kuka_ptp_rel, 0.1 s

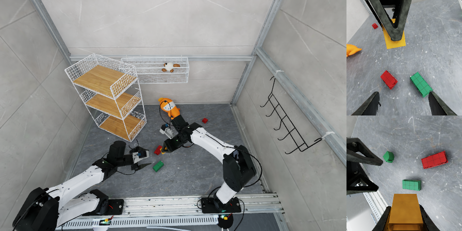R joints 34 93 72 -46 -33 4, 250 -16 159, -5 63 -77, 59 -61 -53, 32. L joints -28 62 24 1 33 42, 218 81 132, 33 -81 -49, -93 -20 -29, 67. Camera -135 -50 904, 65 -1 -76, -2 -100 0

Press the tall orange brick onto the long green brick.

R: PTP_REL {A1 2.05, A2 2.94, A3 3.61, A4 -3.26, A5 4.35, A6 0.26}
R: GRIP(0.0)
L: PTP_REL {A1 5.82, A2 7.07, A3 5.24, A4 -10.94, A5 0.53, A6 12.16}
L: GRIP(67.6)
